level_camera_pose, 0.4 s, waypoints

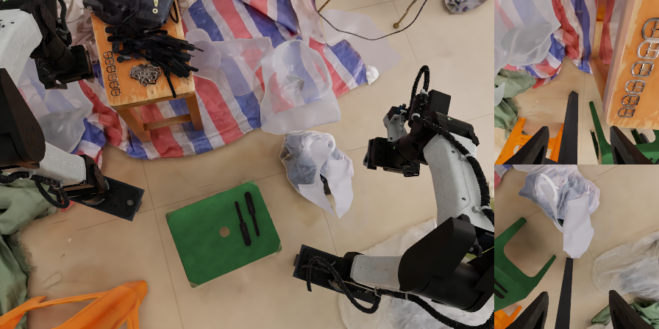R 387 777 167, 0 100 -1, 99 0 -14, 58. L -332 786 353, 0 100 -1, 95 0 30, 59. Camera 1239, 9 98 20, 100 -9 0
R597694292500600499599500486058 L417697338500600499595500530059

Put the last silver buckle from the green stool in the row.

L408690334500600498597501525060
